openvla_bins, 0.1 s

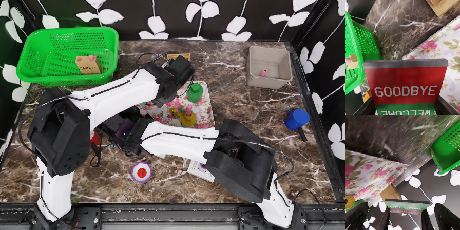R -124 -24 711, -6 -49 87, -73 -58 -38, 92. L -89 -94 725, -39 -17 91, 70 58 41, 75. Camera 719, 1 -45 -89

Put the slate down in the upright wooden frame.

128 127 130 128 128 128 255 128 128 127 127 129 128 175
